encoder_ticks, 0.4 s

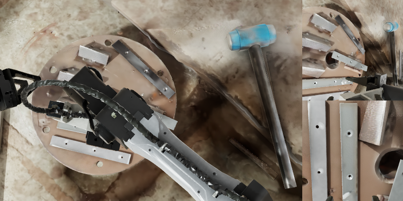R joints 48 112 102 -65 -5 -30, 279 103 149, 12 26 -96, 98 -20 6, 38. L joints 20 89 96 -81 46 4, 327 221 290, 43 -61 -66, -2 -74 67, 39. Camera 87 0 1049, 27 0 -96, 0 -100 0
2597,3319,3213,1309,1991,1706,38,2274,3058,3143,1130,2574,2091,39

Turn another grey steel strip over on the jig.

2602,3407,3233,1296,1992,1714,39,2274,3058,3143,1130,2574,2091,39
